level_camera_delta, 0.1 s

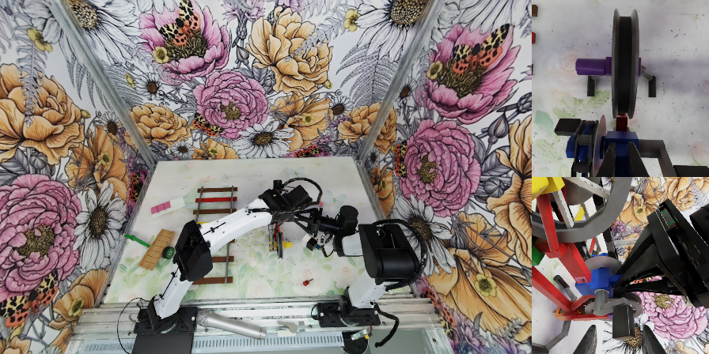R 116 738 406, -95 6 32, -1 -99 16, 37. L 43 735 427, -2 86 51, 100 0 3, 10. Camera 885, 0 77 63, 100 0 0

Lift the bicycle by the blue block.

R491499512499502501499 L500500500500500500490
